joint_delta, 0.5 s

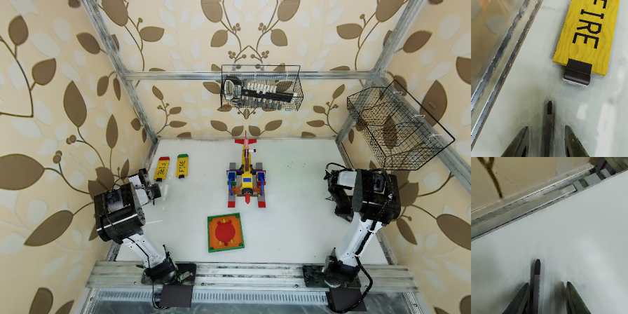R joints -13 113 60 -53 39 111, 231 -468 15, -35 -56 -75, -87 49 4, 32. L joints 28 100 40 9 4 5, 358 477 27, 59 23 -77, 35 -94 -1, 32. Camera -124 31 871, 64 3 -77, 2 -100 -2

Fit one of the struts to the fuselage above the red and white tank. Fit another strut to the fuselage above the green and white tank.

R483484511522446478499 L513522524444523531501
